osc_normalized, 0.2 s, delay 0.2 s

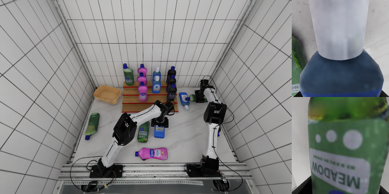R 583 -431 28, 37 -11 -92, -93 3 -37, 73. L 274 -46 80, 1 -3 -100, -11 -99 3, 72. Camera -120 54 889, 64 0 -76, 0 -100 -1

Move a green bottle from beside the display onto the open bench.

[0.000, -0.001, 0.015, -0.001, -0.011, -0.001, -0.30, 0.133, -0.005, 0.093, -0.024, -0.214, 0.017, -0.24]
